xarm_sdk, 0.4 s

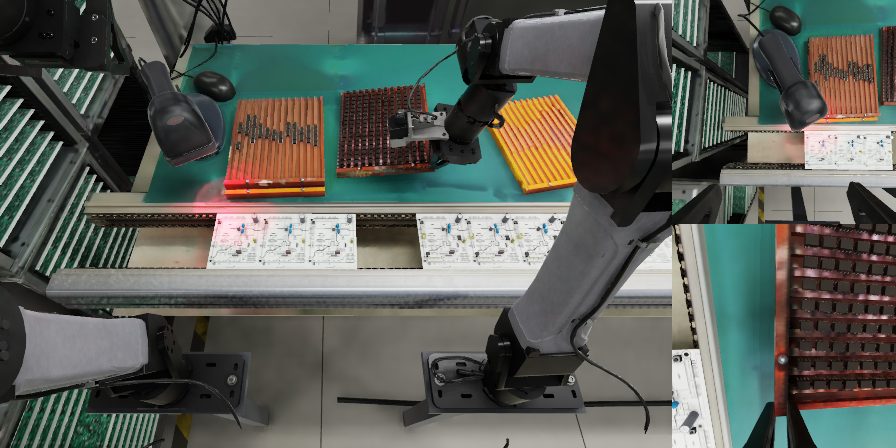R 362 -178 56, 12 20 -97, 99 -1 12, 10. L 269 276 320, 49 1 -87, 1 -100 0, 92. Camera -81 1 569, 52 0 -85, 0 -100 0
right.set_servo_cartesian([361.8, -178.4, 56.4, 173.2, -11.3, 90.7])
right.set_gripper_position(93)
left.set_servo_cartesian([268.8, 275.6, 320.3, -179.7, -29.2, 0.2])
left.set_gripper_position(850)

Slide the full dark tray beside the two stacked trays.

right.set_servo_cartesian([343.7, -163.6, 53.3, 175.3, -13.8, 96.1])
right.set_gripper_position(0)
left.set_servo_cartesian([268.8, 275.5, 320.4, -179.7, -29.2, 0.2])
